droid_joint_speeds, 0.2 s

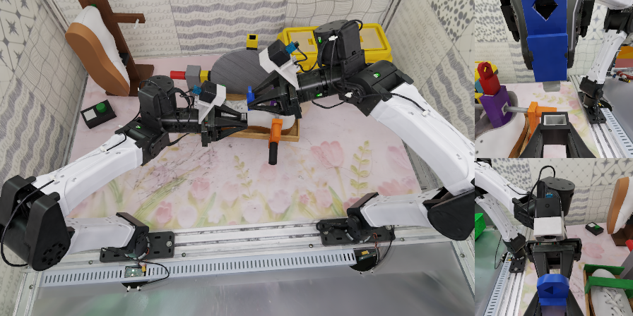R joints 32 69 75 -38 -53 -23, 198 -27 362, 2 95 -31, 100 -4 -6, 22. L joints -35 69 45 12 57 11, 195 1 293, -4 -99 -9, -100 4 -1, 22. Camera -192 26 833, 48 -2 -88, -7 -100 -2

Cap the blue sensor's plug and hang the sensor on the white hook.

[0.08, -0.01, -0.10, 0.15, 0.09, 0.07, 1.00, 0.01, 0.01, 0.00, 0.00, 0.01, 0.00, 1.00]
